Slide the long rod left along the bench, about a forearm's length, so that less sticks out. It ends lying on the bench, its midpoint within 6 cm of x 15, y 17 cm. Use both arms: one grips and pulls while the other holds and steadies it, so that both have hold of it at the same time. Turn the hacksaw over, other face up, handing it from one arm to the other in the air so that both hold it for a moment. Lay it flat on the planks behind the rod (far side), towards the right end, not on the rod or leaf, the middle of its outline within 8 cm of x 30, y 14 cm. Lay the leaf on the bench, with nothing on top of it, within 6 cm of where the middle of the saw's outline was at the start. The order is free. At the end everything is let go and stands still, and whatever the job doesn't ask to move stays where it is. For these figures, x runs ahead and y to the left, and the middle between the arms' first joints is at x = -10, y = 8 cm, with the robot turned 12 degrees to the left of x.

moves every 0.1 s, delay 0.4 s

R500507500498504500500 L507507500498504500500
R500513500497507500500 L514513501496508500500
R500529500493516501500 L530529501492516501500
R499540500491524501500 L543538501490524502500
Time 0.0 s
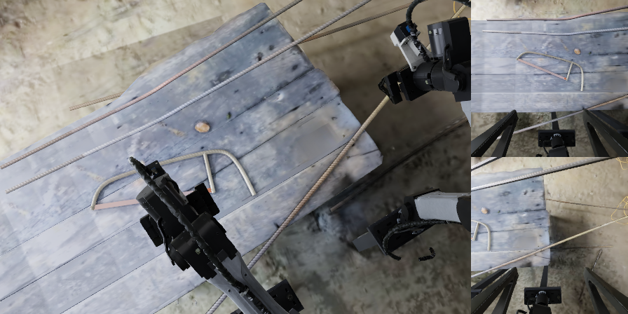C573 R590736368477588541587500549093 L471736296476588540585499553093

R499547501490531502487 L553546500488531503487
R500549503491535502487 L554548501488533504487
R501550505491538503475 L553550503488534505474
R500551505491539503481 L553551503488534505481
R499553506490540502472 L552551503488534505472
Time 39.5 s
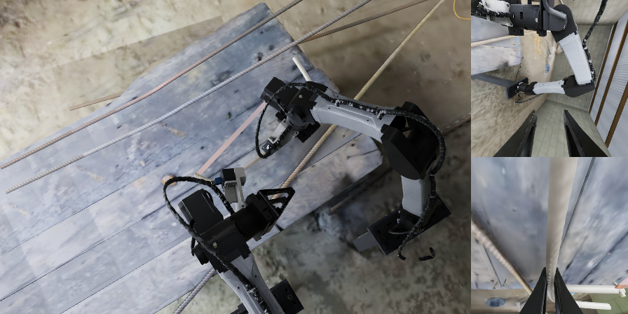C573 R540804362505599514430493571011 L528733301578529556518405524040

R513510484492501494490
R514509482491501493490
R515509482491501493490
R515508482491501493490
R515507482491501494490
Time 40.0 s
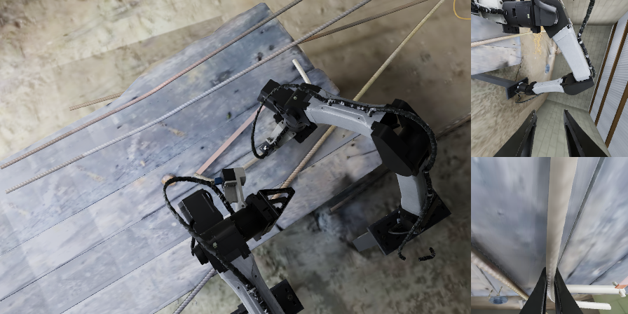C573 R540808363507599515431494572011 L528733301578529556518405524040

R514506482492501494490
R512505484492501495490
R510504487494500496490
R506502491496500497490
R503501494
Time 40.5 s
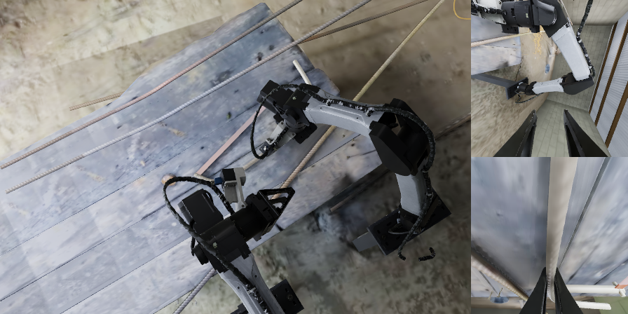C573 R540809363508599514431496572011 L528733301578529556518405524040

R501500497
hold
hold
hold
R500499501500500500518
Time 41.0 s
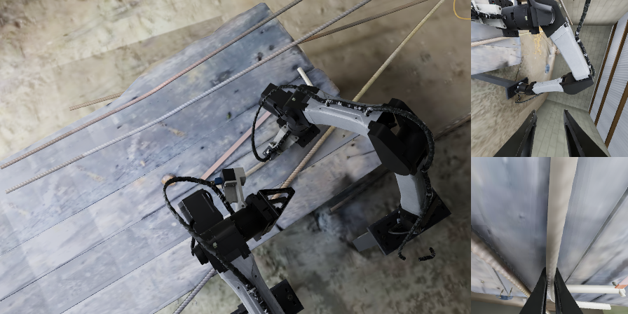C573 R543810359512599508432503573011 L528733301578529556518405525040

R500499501500500500518
R500499501500500500515
hold
hold
hold
R500498501 L494500501500496500500
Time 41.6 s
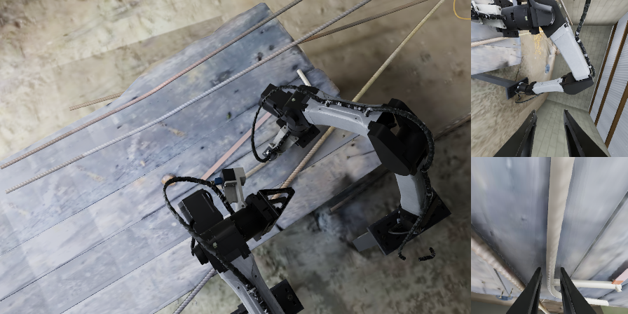C573 R543810359512599507432503573028 L528733301578529556518405525040

R501497501 L487500502500493500500
R501490501 L471500502500486500500
R502483500 L460500501501481501500
R504469498500499499525 L449500498501476501500
R507458496500499499525 L445500496501474501500
R512450493500500499521 L450500493501476501500
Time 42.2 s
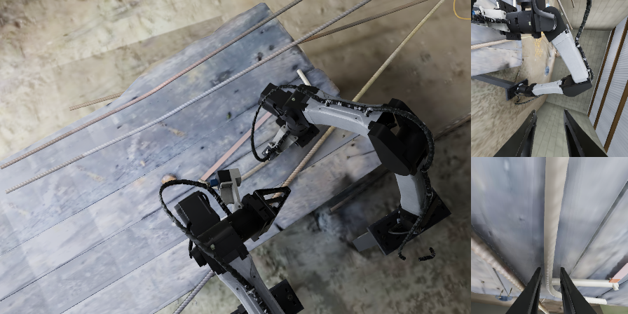C573 R542810359511599508432502573028 L525733302574530560516405527040

R515449490499500499508 L457499492501479501500
R518460488498500497500 L472500494501486501500
R517470488498499496500 L483500496500492501500
R514484491498500496500 L494500498500497501500
R510492493498500497500
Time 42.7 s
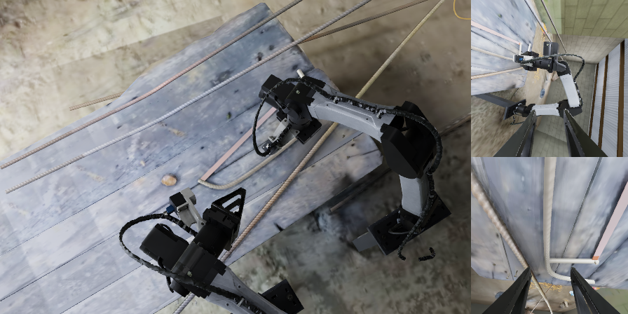C573 R542799360510599509432500573056 L505733301550530581507405530040

R507496496
R505496497
R504496498
R504496498
R503497499
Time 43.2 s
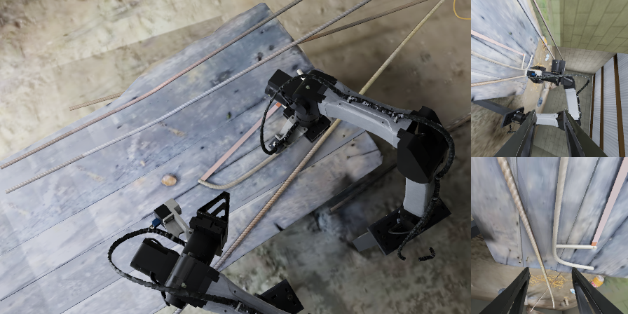C573 R545789357511599508432502573060 L497733299539530587503405531040

R502498499
hold
hold
hold
hold
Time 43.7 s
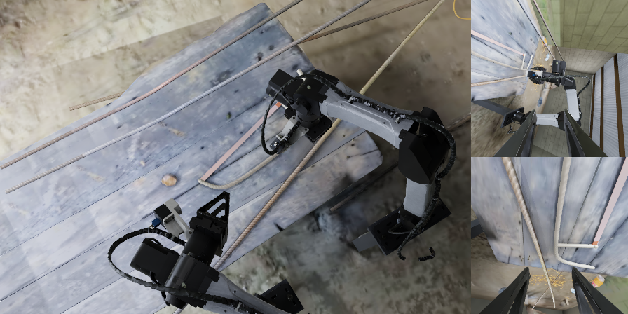C573 R546788356512599508432502573060 L497733299539530587503405531040

hold
hold
hold
hold
hold
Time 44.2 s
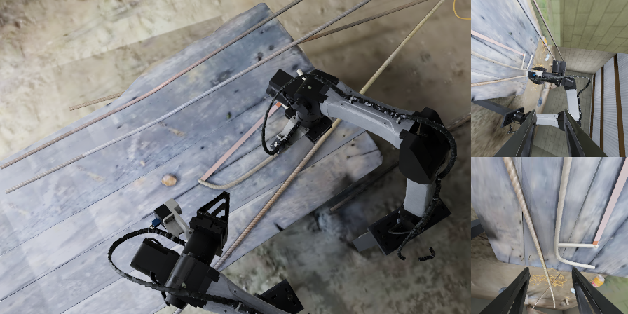C573 R546788356512599507432503573060 L497733299539530587503405531040

hold
hold
hold
hold
hold
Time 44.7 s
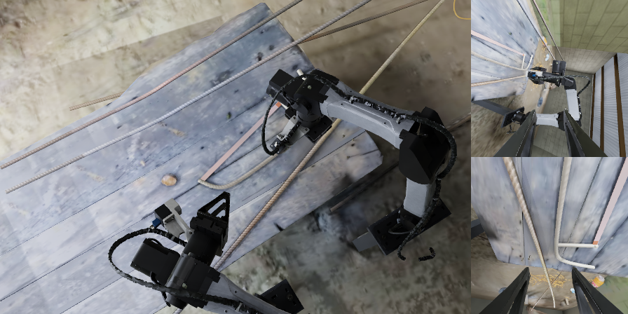C573 R546788356512599507432503573060 L497733299539530587503405531040

done
